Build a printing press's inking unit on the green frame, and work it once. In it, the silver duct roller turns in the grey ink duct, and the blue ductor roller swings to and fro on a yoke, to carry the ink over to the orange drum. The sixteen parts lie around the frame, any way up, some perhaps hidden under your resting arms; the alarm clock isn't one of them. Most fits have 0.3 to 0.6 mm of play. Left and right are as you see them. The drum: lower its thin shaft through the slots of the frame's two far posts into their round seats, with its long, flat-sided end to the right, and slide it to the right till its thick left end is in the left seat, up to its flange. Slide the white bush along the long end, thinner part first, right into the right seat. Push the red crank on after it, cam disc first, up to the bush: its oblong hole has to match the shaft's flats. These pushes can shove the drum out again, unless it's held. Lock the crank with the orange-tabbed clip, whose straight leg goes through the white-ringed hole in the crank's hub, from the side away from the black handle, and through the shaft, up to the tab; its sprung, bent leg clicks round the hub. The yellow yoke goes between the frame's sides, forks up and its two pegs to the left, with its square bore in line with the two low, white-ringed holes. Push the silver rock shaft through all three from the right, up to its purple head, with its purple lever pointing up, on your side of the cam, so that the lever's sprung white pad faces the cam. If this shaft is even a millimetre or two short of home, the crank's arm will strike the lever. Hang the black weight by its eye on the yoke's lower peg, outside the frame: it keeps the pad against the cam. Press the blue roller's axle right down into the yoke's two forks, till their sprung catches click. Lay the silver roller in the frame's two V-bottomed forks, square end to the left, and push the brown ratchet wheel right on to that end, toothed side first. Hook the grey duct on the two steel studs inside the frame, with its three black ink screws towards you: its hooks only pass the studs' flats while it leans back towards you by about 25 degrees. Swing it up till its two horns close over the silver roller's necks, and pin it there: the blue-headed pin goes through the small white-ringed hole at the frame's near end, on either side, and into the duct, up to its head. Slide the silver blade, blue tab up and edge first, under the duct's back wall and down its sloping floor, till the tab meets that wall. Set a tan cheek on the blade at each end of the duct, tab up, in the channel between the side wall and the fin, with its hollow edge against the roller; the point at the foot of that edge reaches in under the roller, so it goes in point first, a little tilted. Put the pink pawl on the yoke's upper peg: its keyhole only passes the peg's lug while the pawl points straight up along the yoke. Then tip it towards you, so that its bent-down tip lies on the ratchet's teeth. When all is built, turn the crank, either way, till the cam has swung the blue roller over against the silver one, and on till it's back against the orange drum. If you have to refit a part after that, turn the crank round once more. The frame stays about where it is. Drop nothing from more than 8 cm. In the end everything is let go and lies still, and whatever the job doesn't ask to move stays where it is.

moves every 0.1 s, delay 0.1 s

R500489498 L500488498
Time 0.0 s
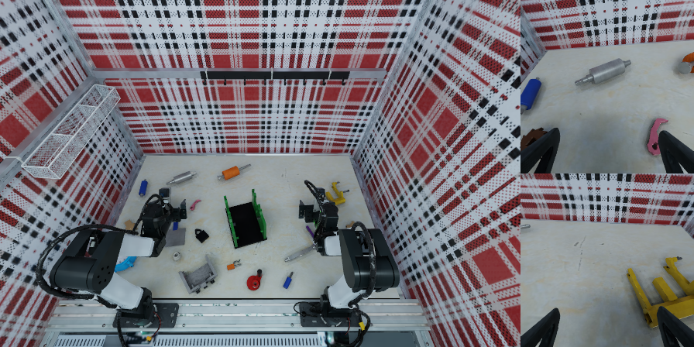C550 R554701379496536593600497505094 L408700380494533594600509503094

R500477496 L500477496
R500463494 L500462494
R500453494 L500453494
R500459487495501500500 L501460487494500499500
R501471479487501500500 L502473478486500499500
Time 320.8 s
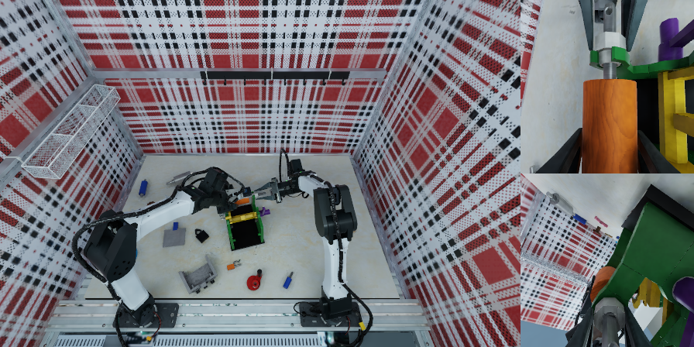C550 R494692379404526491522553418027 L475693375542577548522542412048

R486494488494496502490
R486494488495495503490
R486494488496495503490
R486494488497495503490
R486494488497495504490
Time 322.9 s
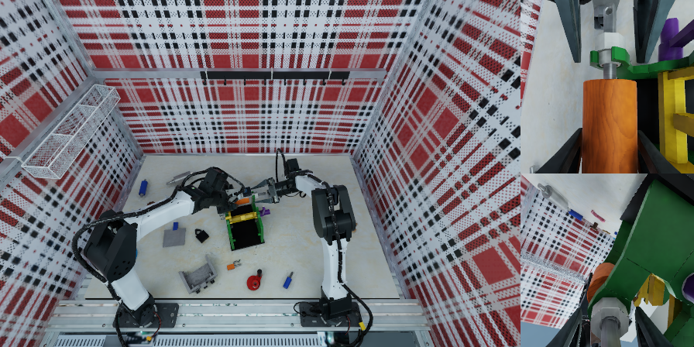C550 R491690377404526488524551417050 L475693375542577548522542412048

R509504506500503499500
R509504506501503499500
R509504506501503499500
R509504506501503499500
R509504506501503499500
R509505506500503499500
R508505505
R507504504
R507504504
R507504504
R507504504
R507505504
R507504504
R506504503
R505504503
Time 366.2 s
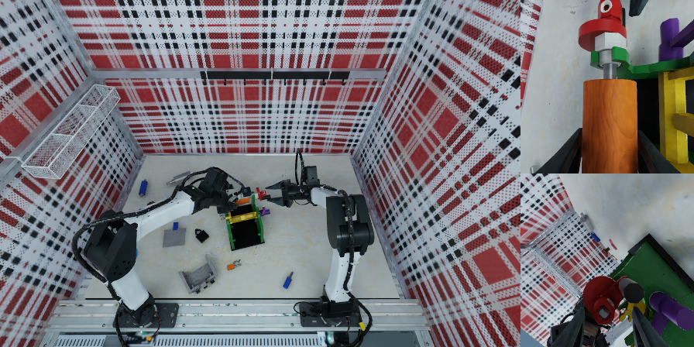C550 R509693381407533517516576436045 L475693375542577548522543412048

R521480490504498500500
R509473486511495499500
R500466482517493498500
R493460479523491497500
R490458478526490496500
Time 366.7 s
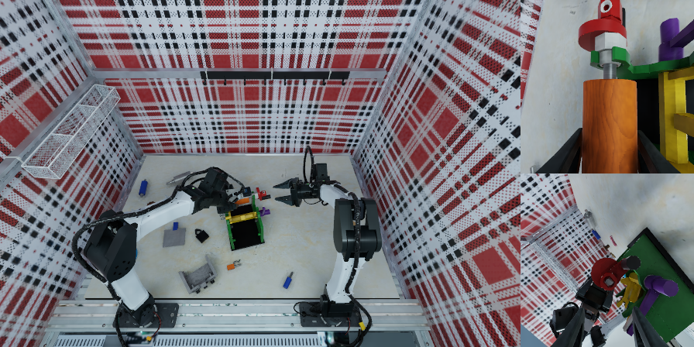C550 R514684378407533518520583447045 L475693375542577548522543412048

R488463476527489496500
R486469473526488495500
R486474472525488495500
R487477470525488495500
R487481468525488495500
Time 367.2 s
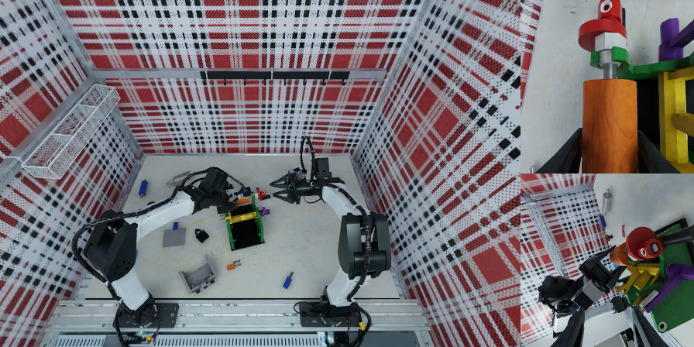C550 R509670370407532515529594481045 L475693375542577548522543412048

R488485466525488494500
R488490463524487494500
R488494463523487494500
R488499462523486493500
R488504461523486493500
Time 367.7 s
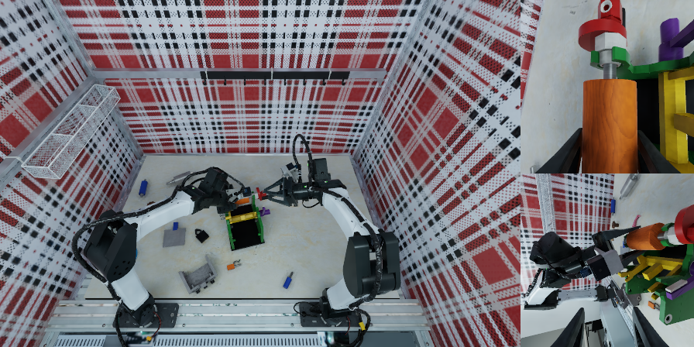C550 R504662357406532509533593516045 L475693375542577548522543412048

R488509461522485493500
R488513460522484493500
R488517460521483492500
R488521460520483492500
R489526460519482491500
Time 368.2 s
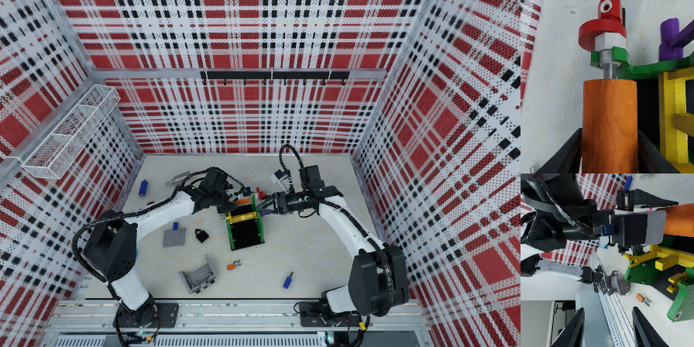C550 R497664343407537497532582547045 L475693375542577548522543412048

R490529461519481490500
R491533463518481489500
R492536464517480488500
R493537466517480487500
R494538469516480487500
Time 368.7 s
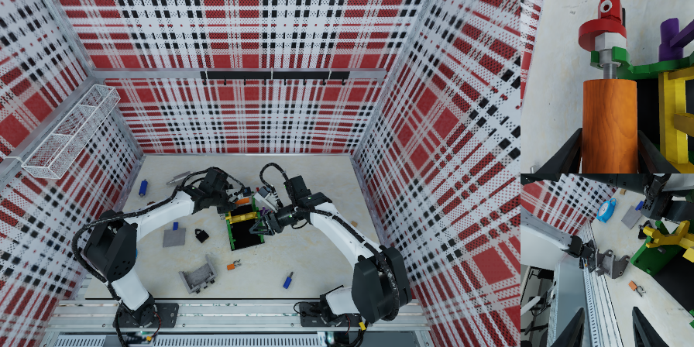C550 R492673329414548483523566571045 L475693375542577548522543412048

R495540473515481486500
R496542477514481484500
R497542480514482483500
R497541483515482483500
R497536488516483483500
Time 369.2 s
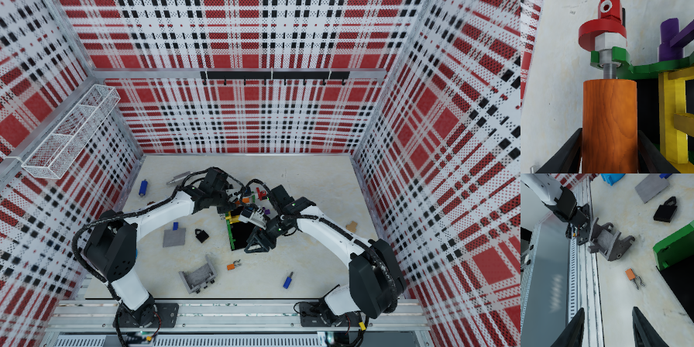C550 R487684319428564472510549587045 L475693375542577548522543412048

R497533492517483484500
R496529496518483484500
R495526499519483484500
R494523501520484484500
R494522503521485485500
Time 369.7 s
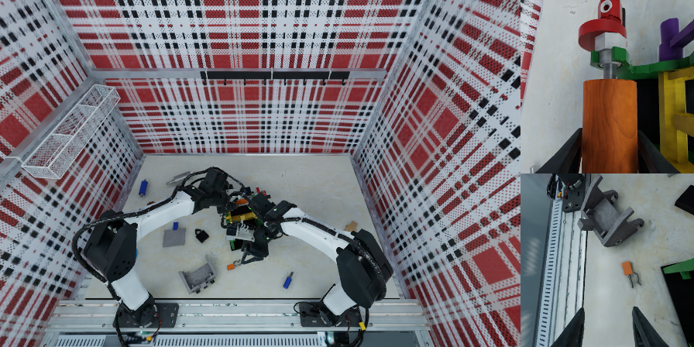C550 R483693316447580473494528596045 L475693375542577548522543412048

R493520506521486485500
R492518508522487485500
R490520510520489487500
R491522509518491488500
R493522509515493490500
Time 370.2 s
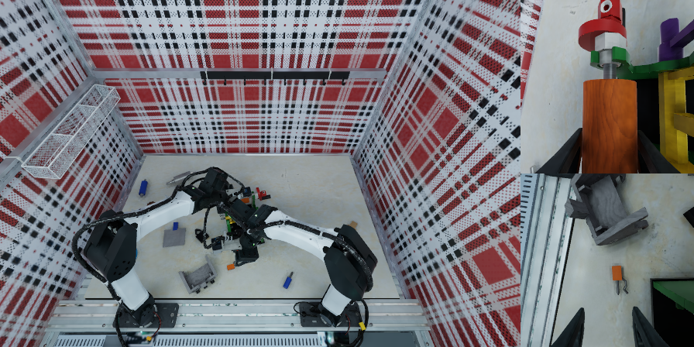C550 R478699317462591484478507597045 L475693375542577548522543412048

R494520508511496493500
R496517507507499496500
R497514506505500498500
R498515504503501498500
R499517501502501497500
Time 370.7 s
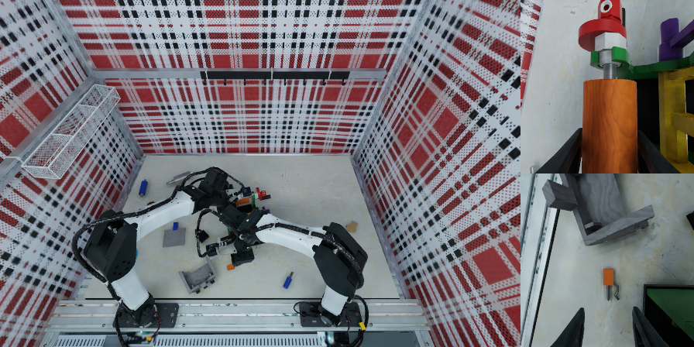C550 R475702319465593491474500597045 L475693375542577548522543412048

R500520499501501496500
R501520498501501496500
R503517498500501496500
R504514498500501496500
R504512499500501496500
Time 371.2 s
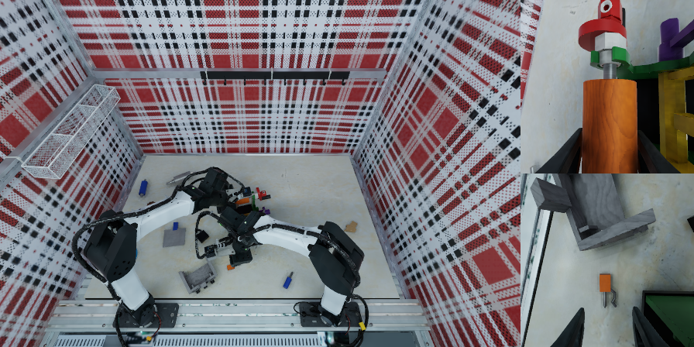C550 R474705319465593491473499596045 L475693375542577548522543412048

R505512498500502496500
R505512498500502496500
R505511498500502496500
R505511498500501496500
R505511498500501496500
R505511498500502496500
R505511498500502496500
R505511498500502496500
R505511498500501496500
R506511498500501496500
R506511498500501496500
R506511498500502496500
R506511498500502496500
R506511498500502496500
R506511498500501496500
R506511498500501496500
R505510498500501496500
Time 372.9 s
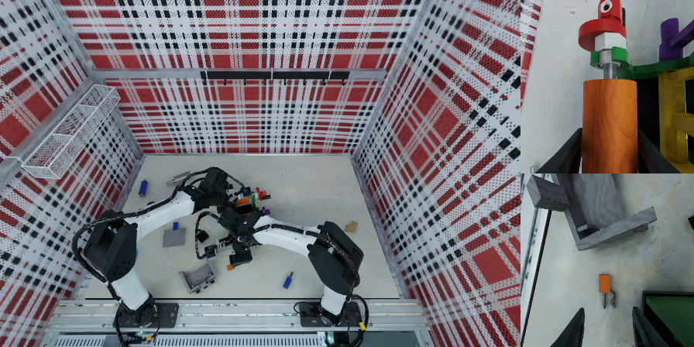C550 R474706319466594491473499596045 L475693375542577548522543412048

R504509498500501497500
R503508498500501497500
R504508498500501497500
R503508498500501497500
R503508498500501497500
R500517497500501497500
R496524495499501497500
R497525495499502497500
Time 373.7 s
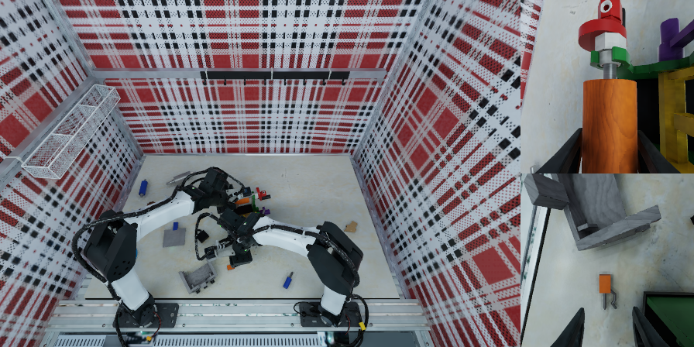C550 R473708318466594491472499596045 L475693375542577548522543412048

R496524496500502497500
R496520498
R495518499
R497518499
R500514499
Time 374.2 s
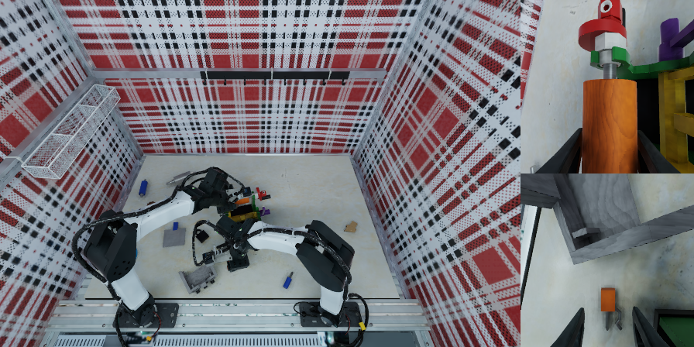C550 R471714317467594491472499596045 L475693375542577548522543412048

R500513499
R500514499
R500516498499502498500
R501517497499502498500
R501514498499502498500
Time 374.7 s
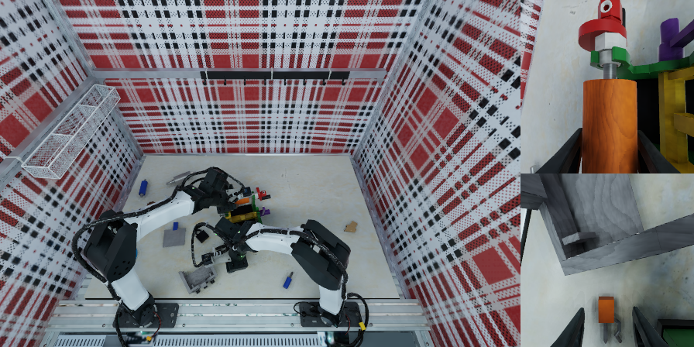C550 R470717317467594492472499596045 L475693375542577548522543412048

R501511498
R501508498
R502507498
R503507497
R503507497
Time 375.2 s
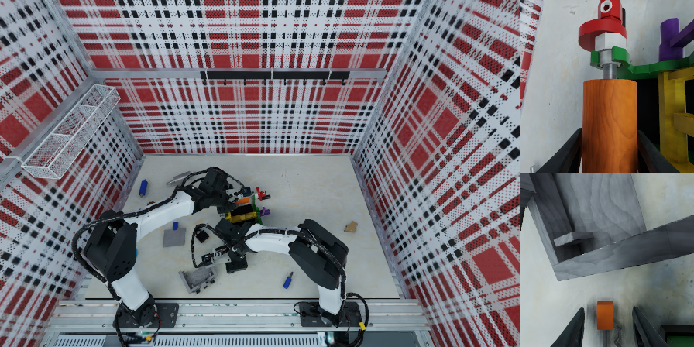C550 R469718317467594492473499596045 L475693375542577548522543412048

R503507497499502498500
R503507497499502497500
R503507497499502497500
R504507497499502497500
R504507497499502497500
R504507498499502497500
R504507498499502497500
R504507498499502497500
R504507498499501497500
R504507498499501497500
R504506498
R503505498
R503505498
R503505498
R503505498
R503504498
R503504498
R503504498
R503504499
R503504499
R505505499500502498500
R506506498500503497500
R506506498500503497500
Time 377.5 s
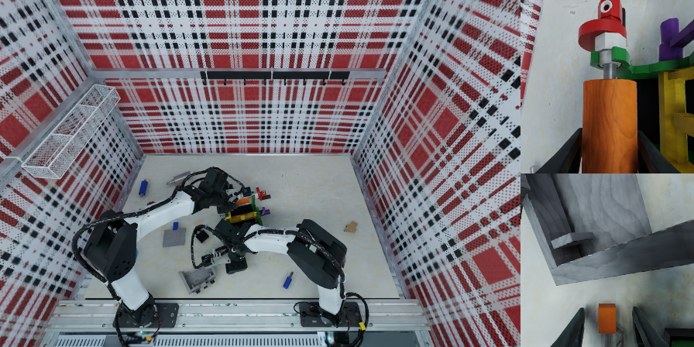C550 R470720317468594491474500596045 L475693375542577548522543412048

R504504499
R502502500500501499500
R501501500501499500500
hold
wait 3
R501501500500499500460
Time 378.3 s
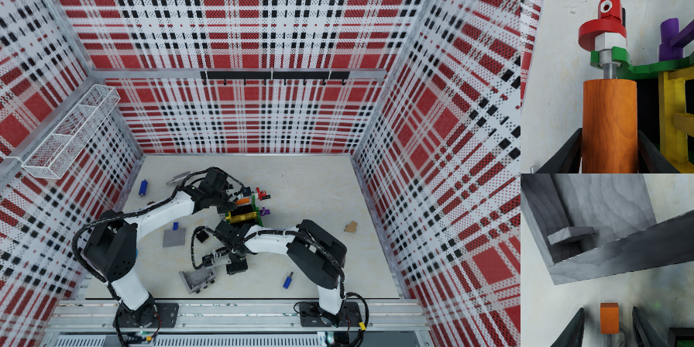C550 R470720316469595492474500597045 L475693375542577548522543412048

R501501500500499500460
R502501500500500499475
R502501500500500499484
R502501500500500499484
R502501500500500499484
R502501500
R502501500
R502501500
R502501500
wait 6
R501493500
R501485500
R503476502500501500490
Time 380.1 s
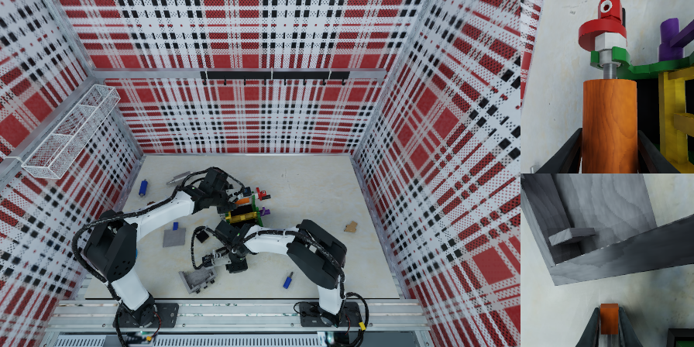C550 R471720316470595492474500596016 L475693375542577548522543412048

R504467503500502501490
R508459509501505503490
R510453513501507505490
R516453517501509505490
R519455517501510504490
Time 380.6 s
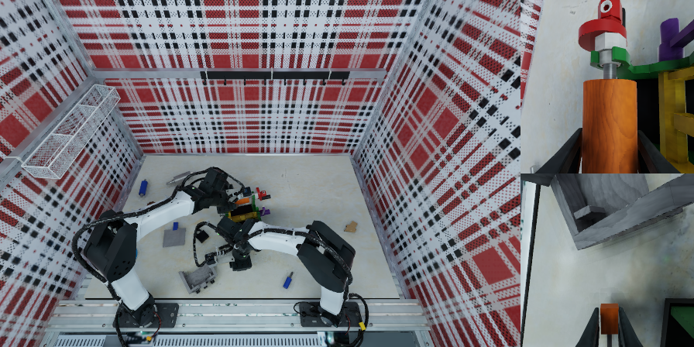C550 R477711317473596492478502598016 L475693375542577548522543412048

R521456515500510504490
R523455513501510505490
R529447514502510506490
R534440515502510508490
R537436517504508509490
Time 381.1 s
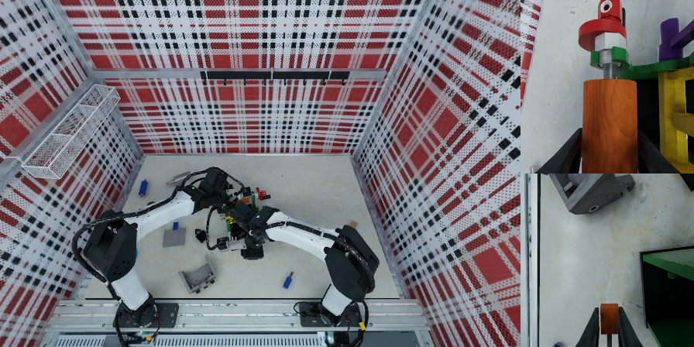C550 R489697323471595497491501600016 L475693375542577548522543412048

R537436518505505510490
R530446516505501509490
R524455516505498508490
R519466521505495507490
R517472527506494506490
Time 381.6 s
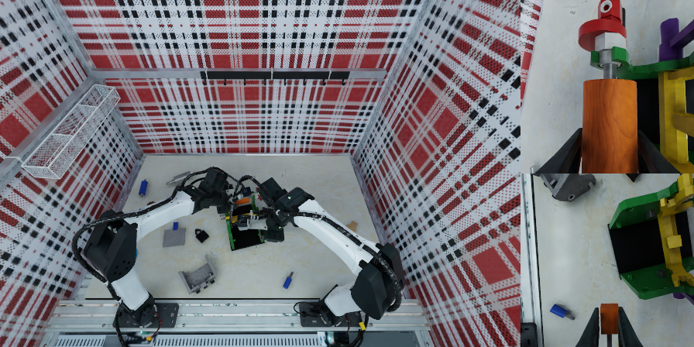C550 R503681333465594506498493600016 L475693375542577548522543412048

R515476532507494506490
R513485535505493505490
R513492536504493504490
R513495538503494503490
R507493527503494504490
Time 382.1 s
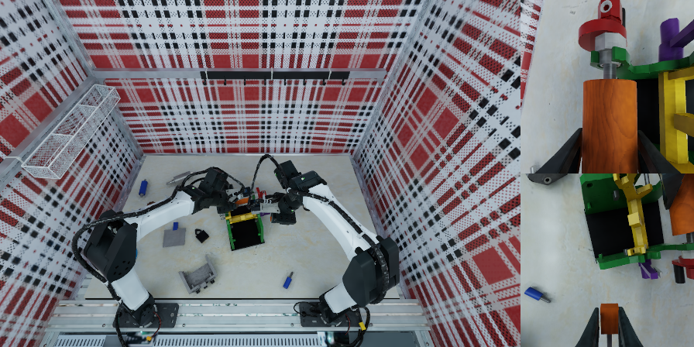C550 R512679347466594509495489599016 L475693375542577548522543412048

R507495527503495504490
R509499528503495504490
R514502536503496503490
R510500528502497503490
R510502527502497504490
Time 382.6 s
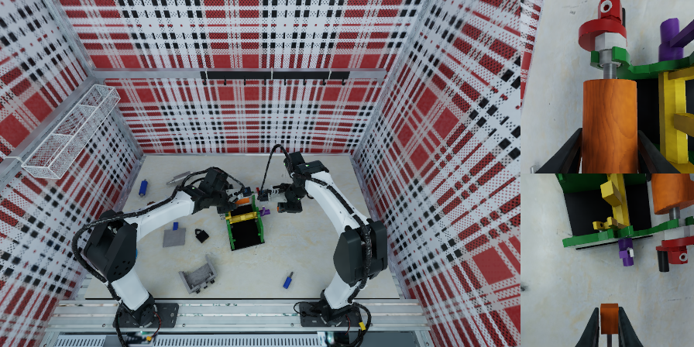C550 R519683359468594508493489599016 L475693375542577548522543412048

R512504527502497504490
R517508532502498503490
R513505525502498503490
R513506524501498503490
R515507526502498504490
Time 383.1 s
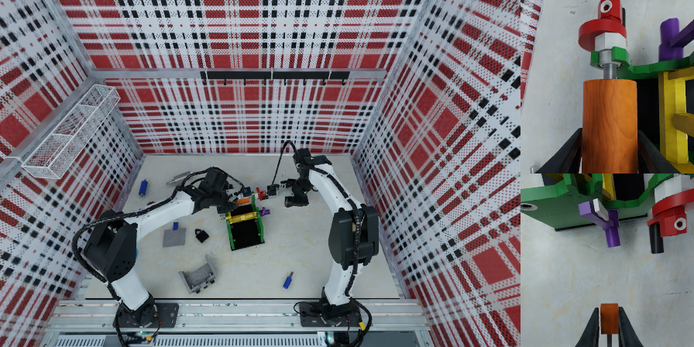C550 R526689367469595505491491599016 L475693375542577548522543412048

R520511531501499503490
R516509523501499503490
R515511521501499503490
R517511521501498503490
R522515526501499503490
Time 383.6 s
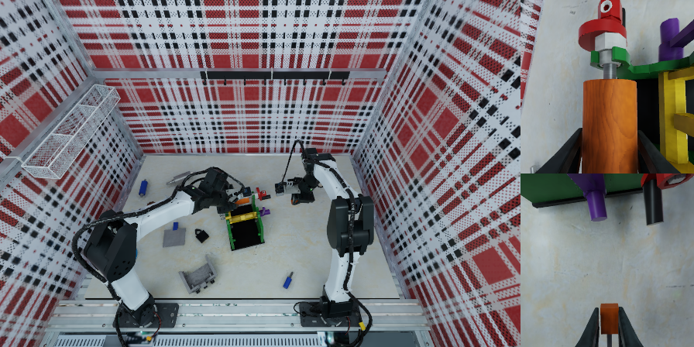C550 R534696374470595503490494599016 L475693375542577548522543412048

R518512521501500503490
R519514517500500503490
R519514518501499504490
R524519521501499503490
R519515517501500503490
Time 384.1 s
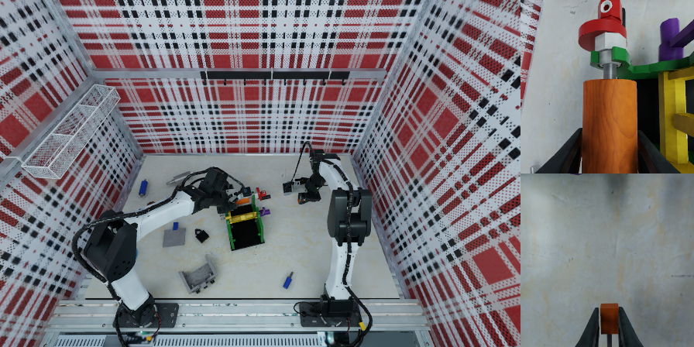C550 R544706380471596499490498599016 L475693375542577548522543412048

R518515515501500503490
R515512515502500503490
R515512516502500503490
R515512514501500503490
R512508512501500503490
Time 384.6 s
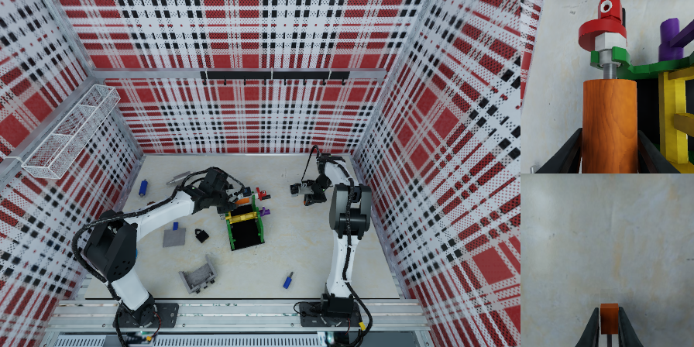C550 R551714383470595496491501600016 L475693375542577548522543412048

R506506510502500503490
R502505508502500503490
R500505507502501503490
R500507506502501503490
R500509505502501503490
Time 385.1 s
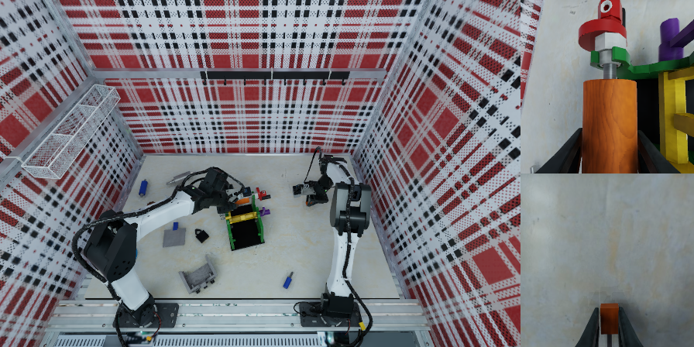C550 R553717384470595497490500599016 L475693375542577548522543412048

R500510503501501503490
R500511502500501503490
R500508503500501503490
R500505502500501503490
R500502502501502503490
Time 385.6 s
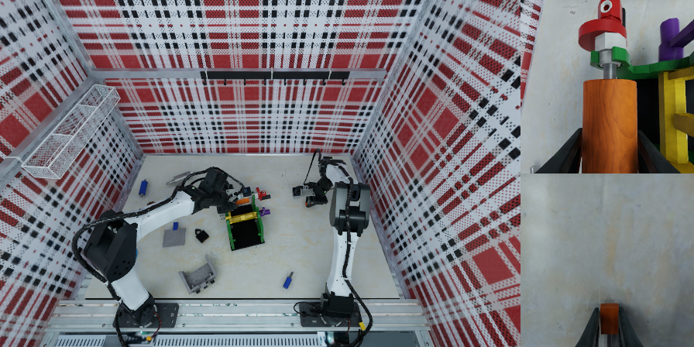C550 R553720385470595497489500599016 L475693375542577548522543412048

R500501502501502503490
R500501502500502503490
R500499502501502503490
R500499502501502503490
R500499502501502503490
R500499502501502503490
R500499502501502503490
